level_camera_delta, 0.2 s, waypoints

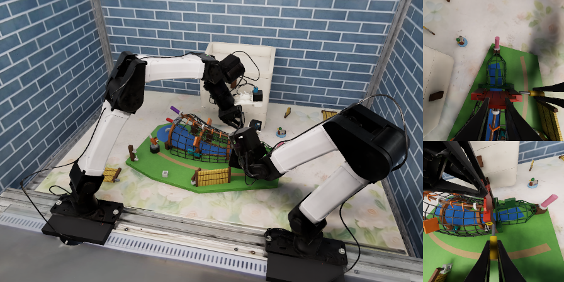R 102 608 712, -5 50 86, 97 22 -7, 11. L 95 563 809, 49 87 -2, -4 -1 -100, 26. Camera 704, 0 62 79, 100 0 0

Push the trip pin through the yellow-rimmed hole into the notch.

R494497504501497501489 L500500500500500500498
